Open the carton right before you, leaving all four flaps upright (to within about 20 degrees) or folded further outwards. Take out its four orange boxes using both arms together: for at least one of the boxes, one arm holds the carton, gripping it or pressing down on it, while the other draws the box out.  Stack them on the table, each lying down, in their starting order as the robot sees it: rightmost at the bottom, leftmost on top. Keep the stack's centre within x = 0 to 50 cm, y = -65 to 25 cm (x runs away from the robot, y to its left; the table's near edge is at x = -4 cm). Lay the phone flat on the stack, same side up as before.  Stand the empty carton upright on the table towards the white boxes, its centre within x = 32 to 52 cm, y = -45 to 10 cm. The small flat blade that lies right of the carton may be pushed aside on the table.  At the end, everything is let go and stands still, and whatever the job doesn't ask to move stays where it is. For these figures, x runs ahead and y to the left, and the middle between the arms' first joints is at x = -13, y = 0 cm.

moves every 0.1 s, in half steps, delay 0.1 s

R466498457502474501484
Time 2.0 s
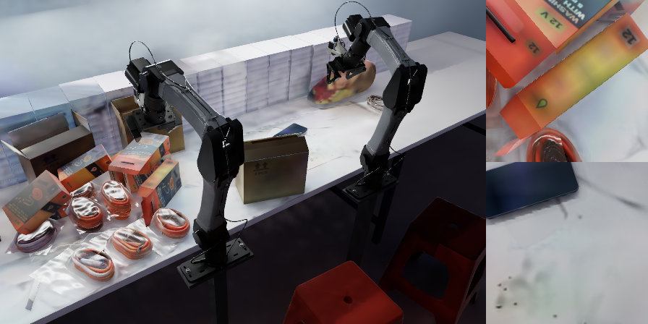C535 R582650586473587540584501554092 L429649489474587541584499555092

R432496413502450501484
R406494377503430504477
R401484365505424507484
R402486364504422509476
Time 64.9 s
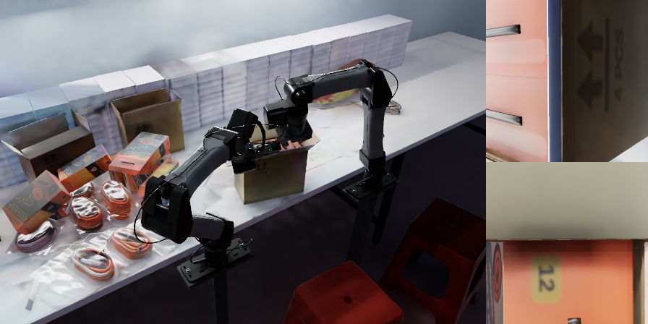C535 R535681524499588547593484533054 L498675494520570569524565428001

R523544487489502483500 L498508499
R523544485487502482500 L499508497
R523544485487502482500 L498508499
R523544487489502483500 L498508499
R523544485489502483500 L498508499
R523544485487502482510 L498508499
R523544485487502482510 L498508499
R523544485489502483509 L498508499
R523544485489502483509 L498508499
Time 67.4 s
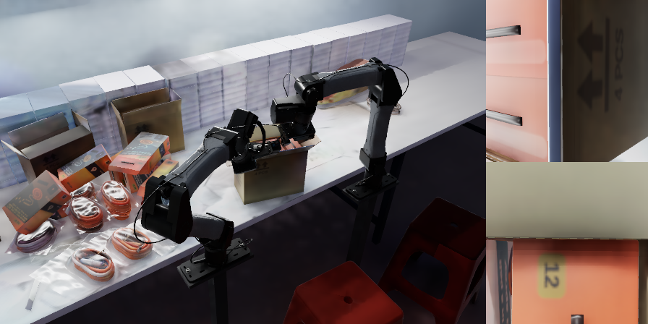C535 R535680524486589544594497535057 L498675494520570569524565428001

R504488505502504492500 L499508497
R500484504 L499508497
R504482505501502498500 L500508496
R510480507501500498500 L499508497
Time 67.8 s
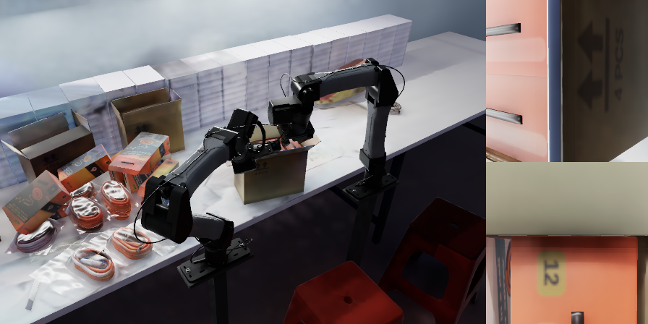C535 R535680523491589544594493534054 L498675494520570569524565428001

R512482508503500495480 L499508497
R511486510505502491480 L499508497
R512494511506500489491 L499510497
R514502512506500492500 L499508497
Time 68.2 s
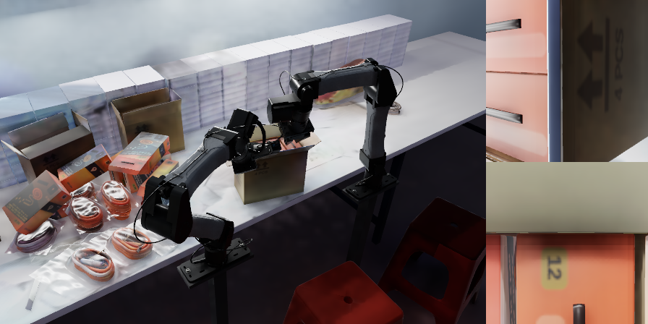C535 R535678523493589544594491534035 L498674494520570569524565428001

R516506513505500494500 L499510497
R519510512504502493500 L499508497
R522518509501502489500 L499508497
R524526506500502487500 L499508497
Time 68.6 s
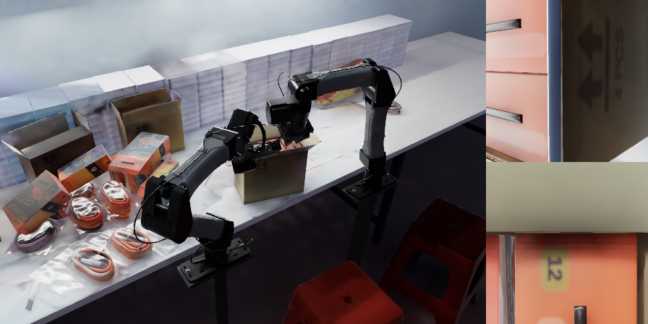C535 R535679523494589544594490534035 L498674494520570569524565428001

R523530499497500485500 L499508497
R523536494495500484500 L499508497
R522540493493502483500 L499508497
R520542492494502481500 L499508497
R517542489492500480500 L499508497
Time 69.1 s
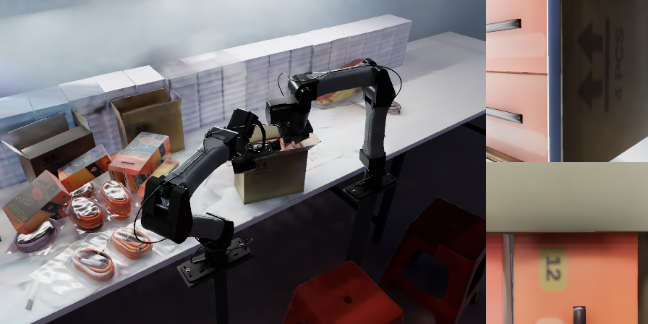C535 R534679523493590544594491533035 L498675494519570569524565428001

R514544487492500480500 L499508497
R512546486491500482500 L499508497
R512546486491500482500 L499508497
R516546486491500482500 L499508497
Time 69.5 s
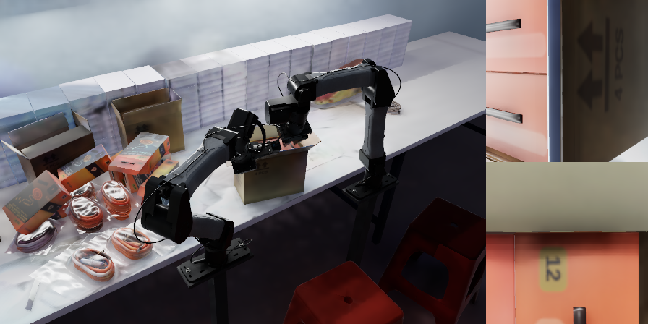C535 R533679522492590544594492533035 L498675494519570569524565428001

R516544486492500480500 L499508497
R518544487492500480500 L499508497
R516544486492500480500 L499508497
R516544486492500480500 L499508497
R516544486492500480500 L499508497
R518544487492500480500 L499508497
R518544487492500480500 L499508497
R514544487494500477500 L499508497
R512542486495500470500 L499508497
R515542488494500472500 L500508496
R520542488494500477500 L499508497
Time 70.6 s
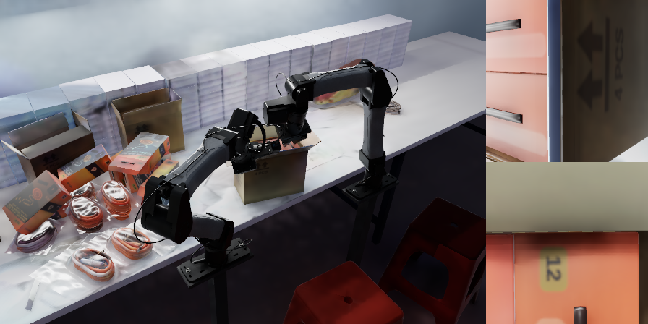C535 R533679522495590544594489533034 L498675494519570569524565428001

R523542490492500480517 L499508497
R527540491492500480517 L500508496
R523544490489498490510 L500508496
R521546490487498500500 L499508497
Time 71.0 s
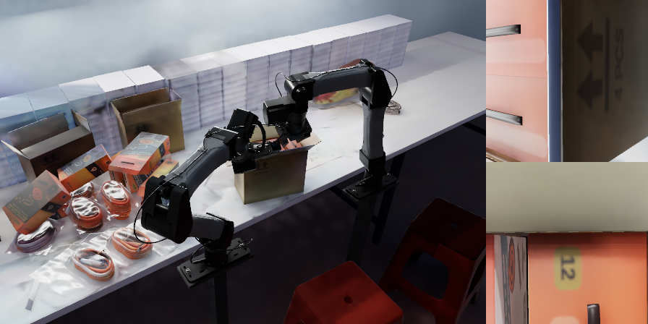C535 R534679523496589545594487533050 L498675494519570569524565428001

R521548490486498506500 L499508497
R518546491485498508500 L499508497
R518544491486498502500 L499508497
R516544490488498496500 L500508496
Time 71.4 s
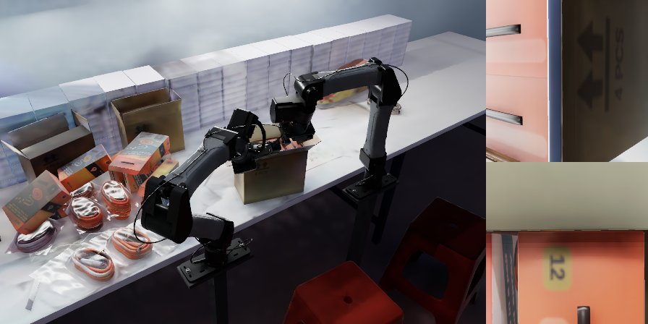C535 R534679523485590542594500534051 L498675494519570569524565428001

R517546489490498488500 L500508496
R519546490489498486500 L499508497
R521546490490498484509 L499508497
R522546491490498484509 L499508497
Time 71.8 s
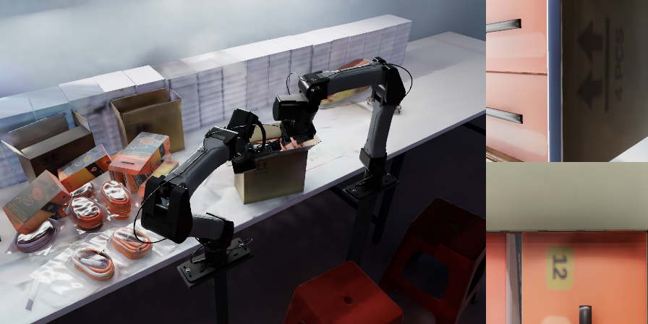C535 R534679523481589541594505534054 L498675494519570569524565428001

R525548491491498482505 L499508497
R529548492492498480500 L499508497
R529548492492498480500 L499508497
R529548492492498480500 L499508497
R529548492492498480500 L499508497
R529548492492498480500 L500508496
R529548492492498480500 L499508497
R529548492492500480500 L499508497
R530546495491500482500 L499508497
R530544495491500486500 L499508497
R533544497490500488500 L499508497
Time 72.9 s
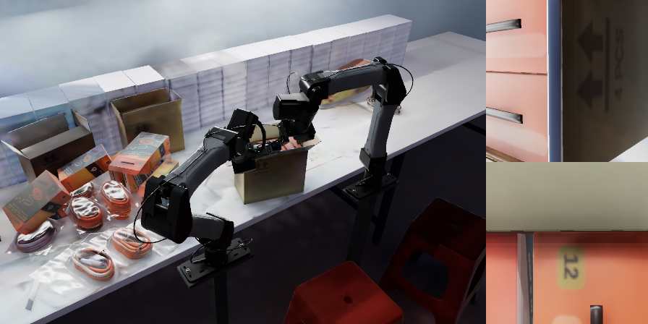C535 R533679522479589540594507534061 L498675494519570569524565428001

R538544497491498486500 L499508497
R536546496490498484473 L499508497
R532546494491498482473 L499508497
R519546490490498479487 L499508497
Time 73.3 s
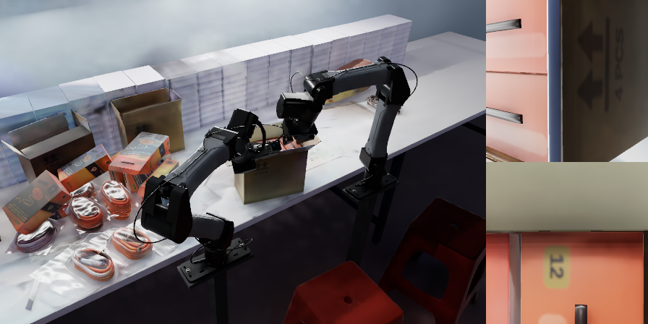C535 R534679523476589540593510534042 L498675494519570569524565428001

R512548486492498476500 L499508497
R509546487492498476500 L499508497
R509548487495500470500 L499508497
R507548486496500464500 L499508497
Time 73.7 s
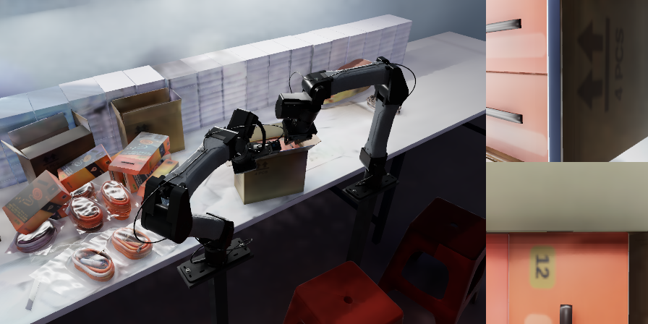C535 R534679523478589540594507534035 L498675494519570569524565428001

R507546486499500459500 L499508497
R507544486499500459500 L499508497
R507542486498502461500 L499508497
R507538486499502463500 L499508497
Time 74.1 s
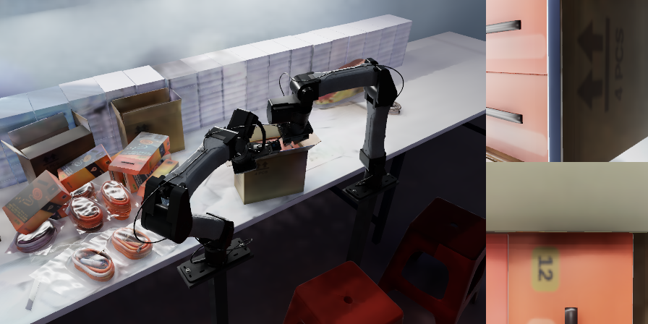C535 R533679522491590543594493534035 L498675494519570569524565428001

R511538488498502470500 L499508497
R513540489496500478500 L499508497
R514540489494500481500 L499508497
R514542489494500481500 L499508497
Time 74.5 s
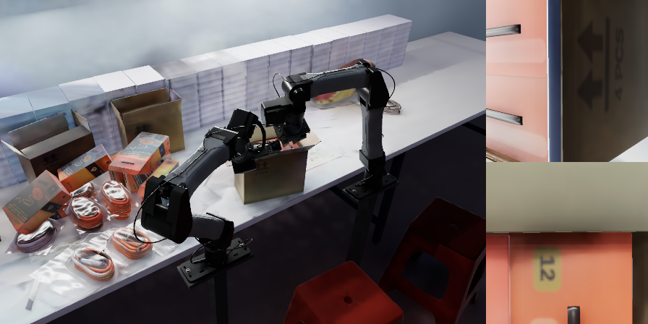C535 R533679522498589545593486533034 L498675494519570569524565428001

R514540489494500481500 L499508497
R514540489494500481500 L499508497
R514540489494500481500 L499508497
R514540489494500481500 L499508497
R521540490494500481500 L499508497
R526538493494500481500 L499508497
R530538495494500481500 L499508497
R536538496494500481500 L499508497
R536538496494500481515 L500508496
R534538495495500479515 L499508497
R530538495495500479508 L499508497
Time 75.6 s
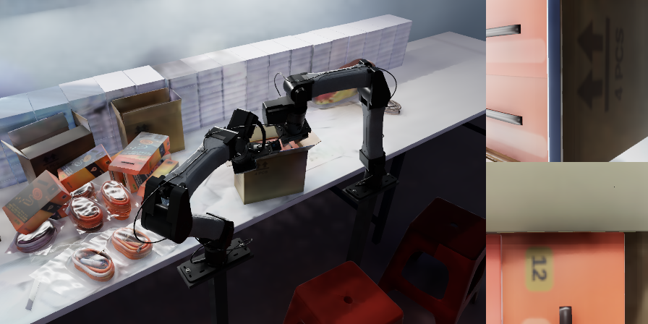C535 R534679523497589545593486533045 L498675494519570569524565428001

R524540492494500481500 L499508497
R524540492494500481500 L499508497
R524540492494500481500 L499508497
R524540492492500485500 L500508496
R526542493491500491500 L500508496
R527542496488500501500 L499508497
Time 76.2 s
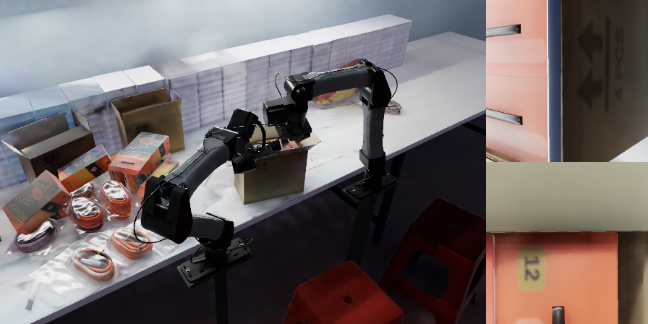C535 R534679523496589545594487533048 L498675494519570569524565428001

R528542499486498509500 L499508497
R529538501488498510500 L499508497
R529536501488498510500 L499508497
R527534500491498500500 L502508496
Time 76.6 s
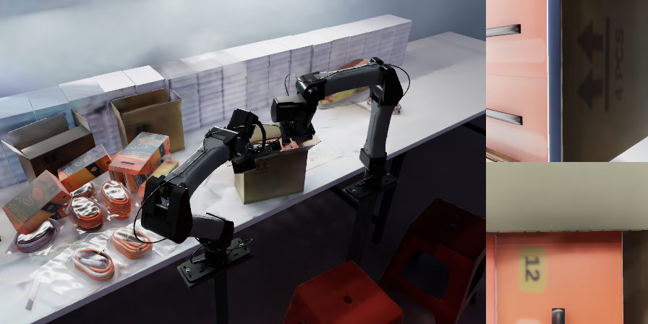C535 R534680523482589541594503533048 L498675494519570569524565428001

R528532499494498490500 L499508497
R527532500496498487500 L499508497
R527532500494496486500 L499508497
R527532500495496484500 L499508497
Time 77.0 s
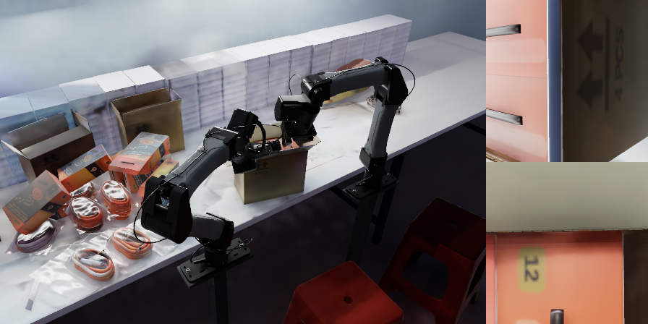C535 R534680523478589540594508533049 L498675494519570569524565428001

R528532499495496484500 L499508497
R527530500495496484500 L501508498
R528530499495496484500 L500508496
R521518504497498492500 L499508497
R516504508501498498500 L499508497
R515500510500498500500 L501508498
R514496512502498501500 L502508496
R515496510 L499508497
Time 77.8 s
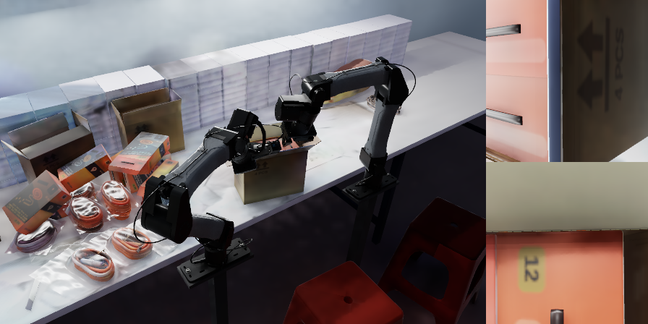C535 R534680523478589540594509533049 L498675494519570569524565428001

R516498513501498498500 L499508497
R516498513 L499508497
R516498513 L499508497
R516496513502500496505 L499508497
R516496513502500496505 L499510497
R512496511 L501508498
R509496509 L499508497
R507496508 L499508497
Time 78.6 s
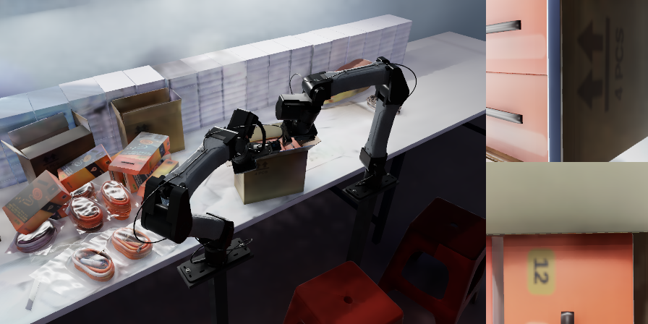C535 R535680523478589539594509533053 L498675494519570569524565428001

R507496508 L501508498
R508498506 L501508498
R506498505 L499508497
R503498506 L499508497
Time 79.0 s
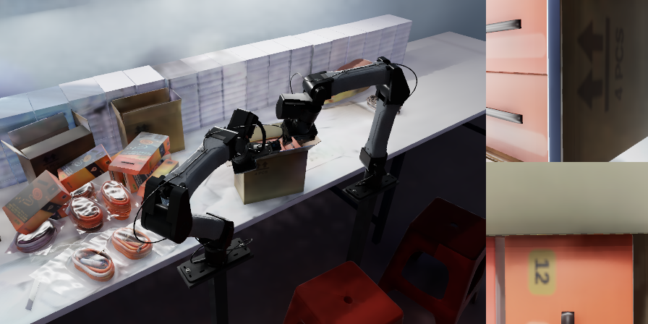C535 R535680523478589539594509533053 L498675494519570569524565428001

R503498506 L501508498
R504498505 L501508498
R503500504 L499508497
R503500504 L499510497
R503500504 L499508497
R503500504 L499508497
R503500504 L501508498
R503500504 L501508498
R503500504 L499508497
R503500504 L499508497
R503498504 L499508497
R503498504 L499508497
R503498504503500499495 L499508497
R503498504504500497495 L499508497
R502498501503500495500 L499508497
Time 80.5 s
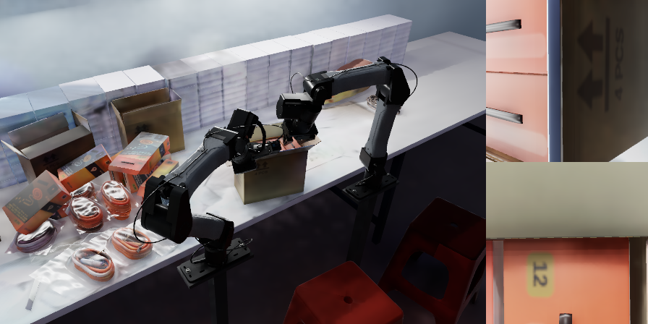C535 R535680524478589540594509533050 L498675494519570569524565428001

R498500499503500495500 L499508497
L499508497
L499508497
L499508497
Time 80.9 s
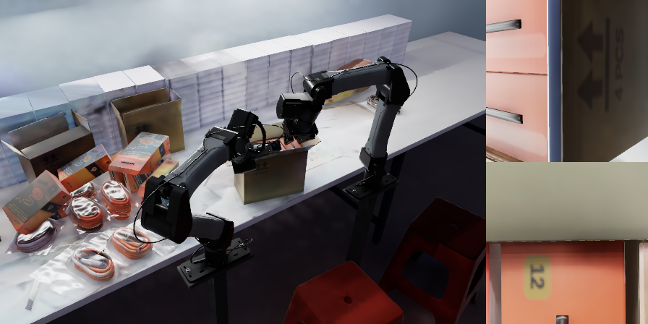C535 R536679524478589541594508533048 L498674494519570569524565428001

L499508497
L499508497
R496502498 L499510497
L499508497
L499510497
L499508497
R496502498 L499510497
R495502497500498496505 L499508497
R493502496500498496505 L499508497
R495502497 L499508497
R497504496501498494500 L499508497
R497504496501500494500 L499508497
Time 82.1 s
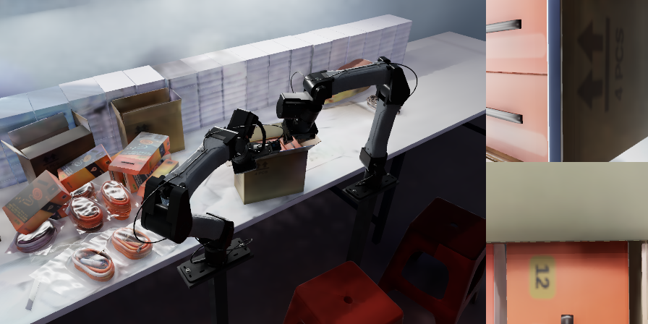C535 R535679524478589541594509533051 L498674494519570569524565428001

R496504495501500494500 L499508497
R496504495501498494500 L499508497
R496506495 L499508497
R496506495 L499508497
R496506495 L499508497
R497498496501498489500 L499508497
R497488496503498486500 L499508497
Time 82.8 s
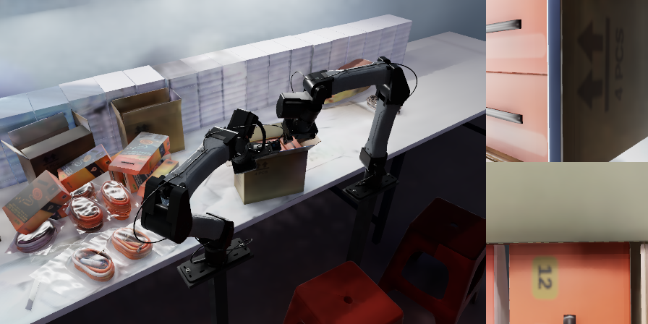C535 R535678524478589541594508533052 L498674494519570569524565428001

R500492496507498474500 L499508497
R491500491507500470500 L499508497
R473506484503500477500 L499510497
R470508480500500482500 L499508497
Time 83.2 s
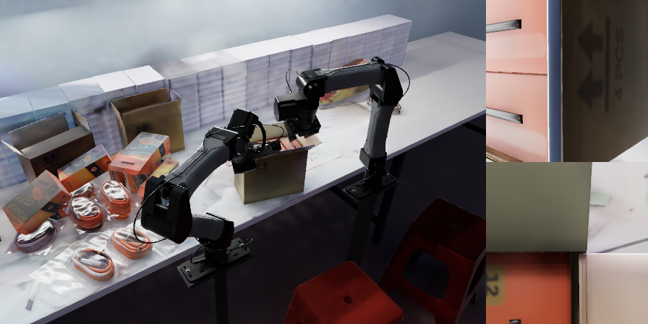C535 R540677527496587548593487533052 L498674494519570569524565428001

R471506478497500494500 L499508497
R470506475492500503500 L499510497
R472506476490500506500 L499508497
R473506475490500506500 L499508497
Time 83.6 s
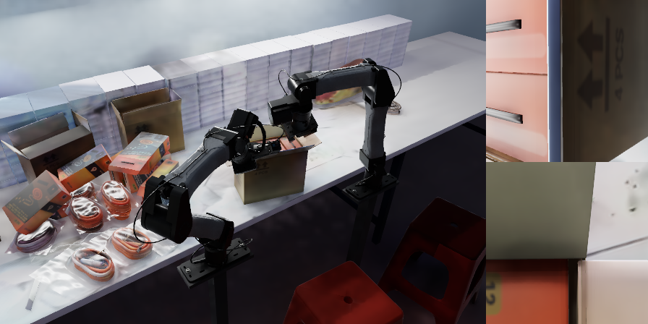C535 R540677528502586551592478533052 L498674494519570569524565428001

R473506475490500506500 L499508497
R473506475490500506500 L499508497
R480508478491502504500 L499508497
R489510483492502503500 L499508497
R492506485495500502500 L499508497
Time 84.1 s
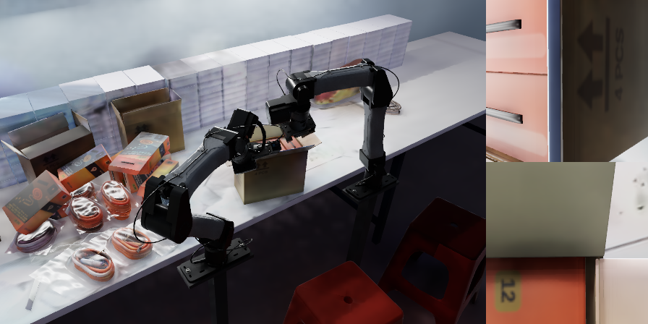C535 R538677527501587550592480533052 L498674494519570569524565428001

R495504488 L499508497
R497502494 L499508497
L499508497
L499508497
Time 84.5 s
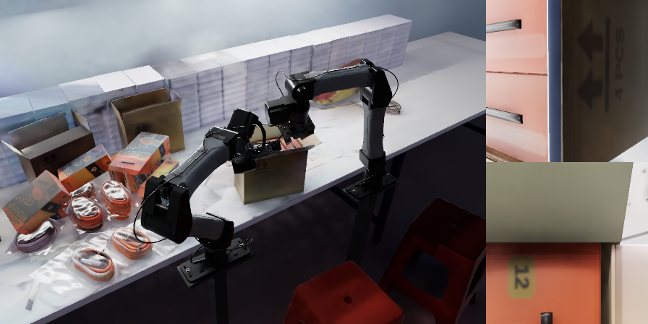C535 R537678525501588548592481533052 L498674494519570569524565428001

L499508497
R496500500 L499508497
R494500499 L499508497
R494502499 L499508497
L499508497
R500506500 L499508497
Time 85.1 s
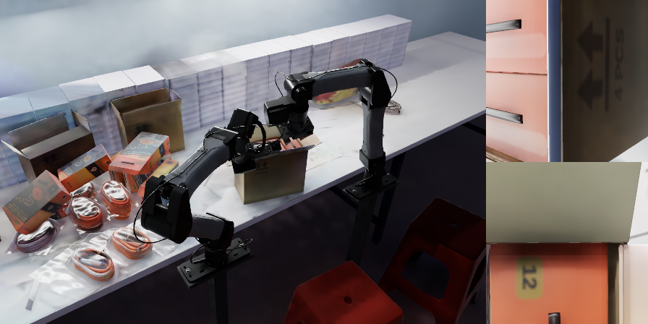C535 R537678525501588548592481533052 L498674494519570569524565428001

R501512498498500499500 L499508497
R505518496496500495500 L499508497
R511526492494502490500 L499508497
R511532488493502487500 L499508497
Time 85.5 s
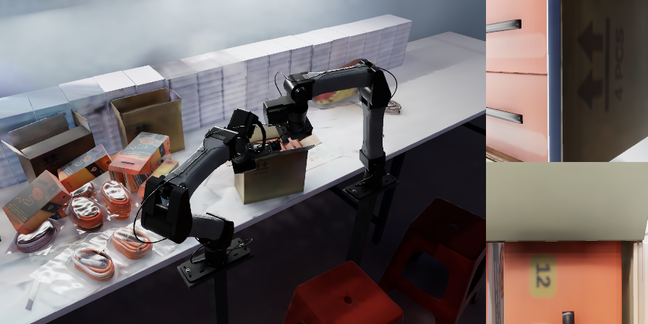C535 R535678524500589546593483533052 L498674494519570569524565428001

R509536487493502487500 L499508497
R503532486492500489500 L499508497
R498532483494500490500 L499508497
R497530485494500490500 L499508497
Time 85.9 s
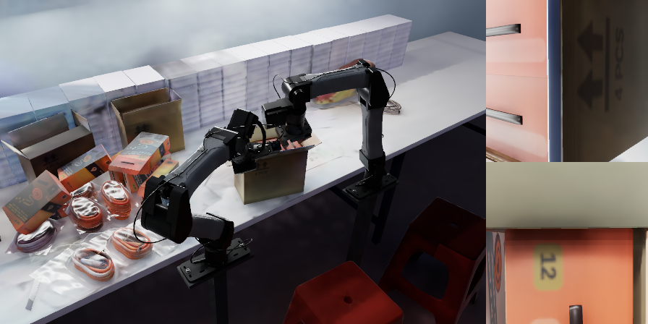C535 R535680523502589545593481533052 L498675494519570569524565428001

R492526485493500492500 L499508497
R489524483494500495500 L499508497
R489526483493500496500 L499508497
R490526484493500501500 L499508497
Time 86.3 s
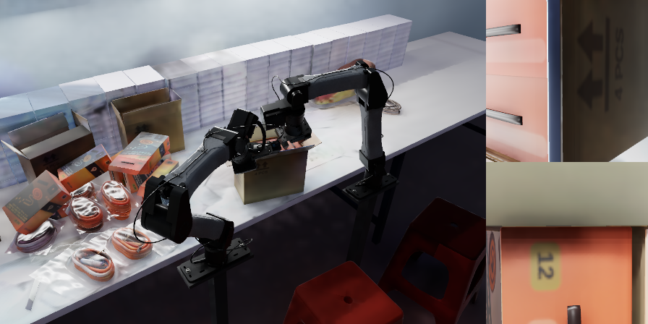C535 R536681523504589545592479533052 L498675494519570569524565428001

R491526486491500509500 L499508497
R495528488489500517500 L501508498
R496528491486500527500 L499508497
R499528493487500529500 L499508497
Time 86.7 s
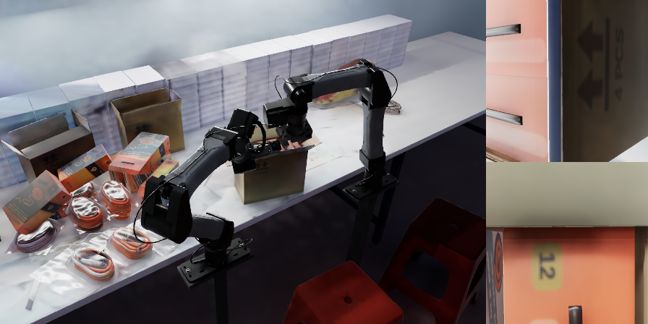C535 R535680523497590543594487533053 L498675494519570569524565428001

R500530496490498520500 L501508498
R504534497493498510500 L501508498
R506538497495498497500 L499508497
R513540497496498491500 L499508497
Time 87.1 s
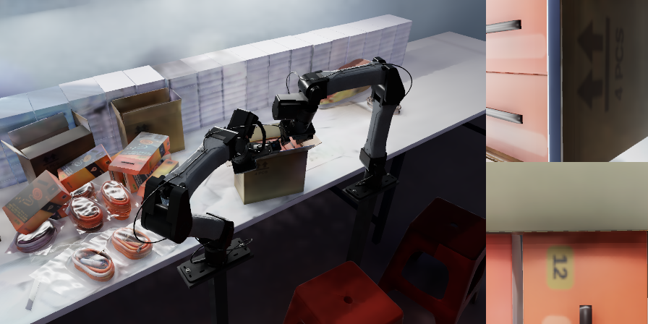C535 R533679522480589540594506533053 L498675494519570569524565428001

R511542497495498488500 L499508497
R511542497496498487500 L501508498
R511540497496498487500 L499508497
R511540497496498487500 L499508497
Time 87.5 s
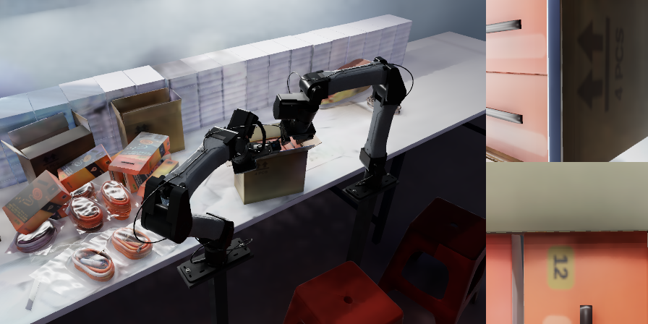C535 R533679522479589540594507533053 L498675494519570569524565428001

R511540497496498487500 L501508498
R511540497496498487500 L501508498
R507516504501500494500 L499508497
R501492512505500498500 L499508497
R503492511 L499508497
R506492510 L501508498
R511496513 L501508498
R513496514 L499508497
R513496514 L499508497
R516498513 L499508497
R514498512 L501508498
R516498513 L501508498
R516498513 L499508497
R516498513 L499508497
R515498510 L501508498
R512496508 L501508498
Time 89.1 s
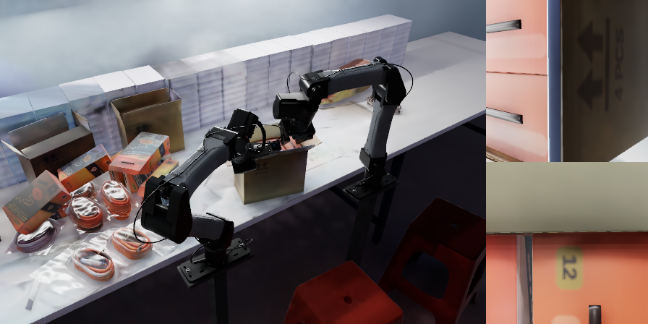C535 R533679522479589540594507533053 L498675494519570569524565428001

R507496508 L499508497
R503498506 L499508497
R502500505 L501508498
L501508498
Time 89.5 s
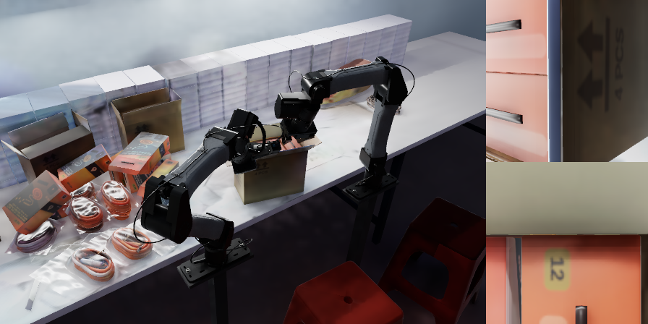C535 R534678523479589541594507534053 L498675494519570569524565428001

L499508497
L499508497
L501508498
R502498501504500488481 L501508498
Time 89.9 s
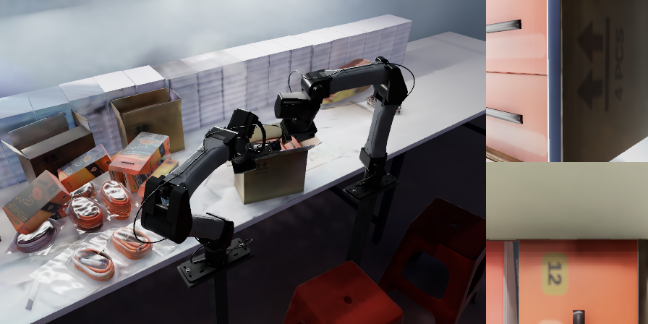C535 R534678524479589541594506534053 L498675494519570569524565428001

R504494500507500477481 L501508498
R496494500508500471491 L499508497
R486500497509500469500 L499508497
R487506495507500479500 L501508498
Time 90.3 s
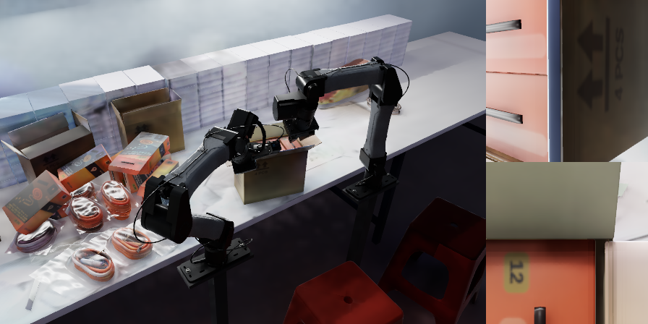C535 R539677525493589545594490534035 L498675494519570569524565428001

R483508494505500491500 L501508498
R484510492 L499508497
R484516492501500498500 L499508497
R486524488497502496500 L501508498
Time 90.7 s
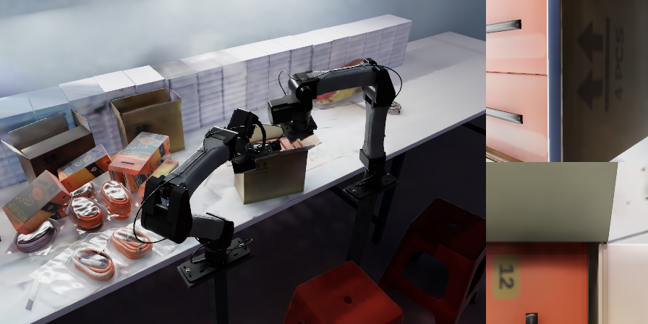C535 R539678525500588547593482533035 L498675494519570569524565428001

R490530484495502493500 L501508498
R491536478492502489500 L501508498
R489540474489502490500 L499508497
R490540472489502490500 L499508497
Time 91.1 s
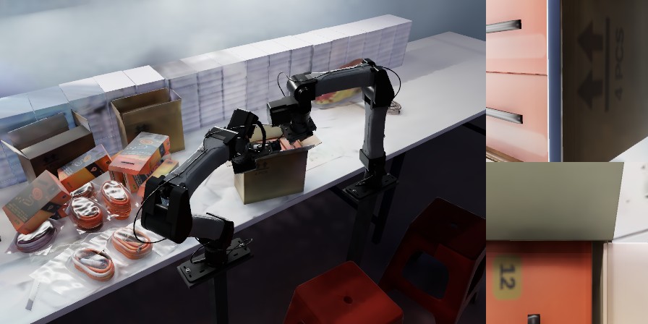C535 R539679525501588547592481533035 L498675494519570569524565428001

R484542469488502489500 L501508498
R481544468488502489500 L501508498
R477546466486502488500 L499508497
R477546466488502489500 L499508497
R479546467488502489500 L501508498
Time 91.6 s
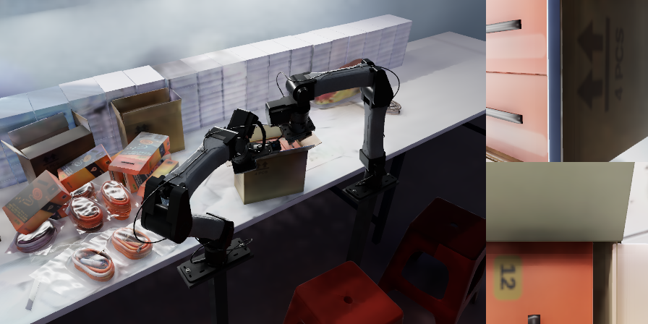C535 R538679525501588547592482533035 L498675494519570569524565428001

R483546468489502487500 L501508498
R484546469489502487500 L499508497
R486546470489502487500 L499508497
R487546469488502489500 L501508498
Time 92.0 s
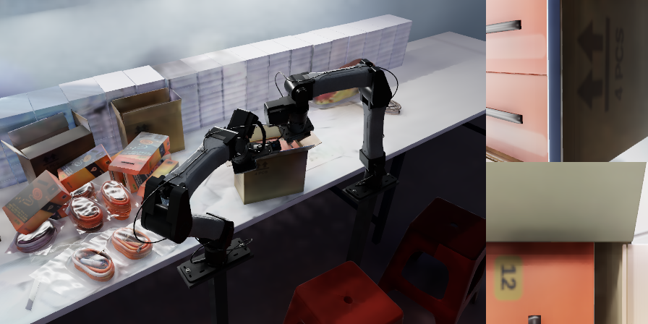C535 R537679525501588547592482534034 L498675494519570569524565428001

R487546469488502489500 L501508498
R487546469489502487500 L499508497
R487546469489502487500 L499508497
R487546469488502489500 L501508498
R486546470488502489500 L501508498
R489546469488502489500 L499508497
R490548472485502499500 L499508497
R490548472481502510500 L501508498
R495548475478502520500 L501508498
R501548476478500520500 L499508497
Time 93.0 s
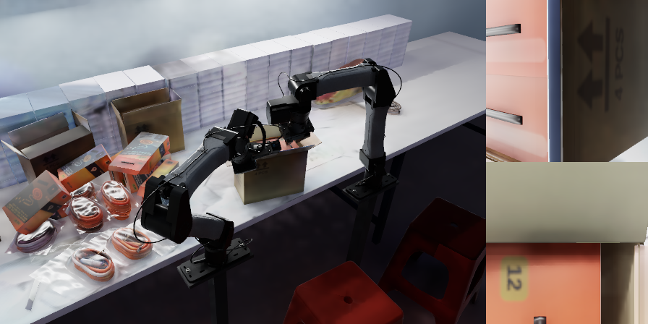C535 R535679524493589545594491534034 L498675494519570569524565428001

R504546475479500518500 L499508497
R505544478479498514500 L501508498
R502540479483498507500 L501508498
R501534480486498502500 L499508497
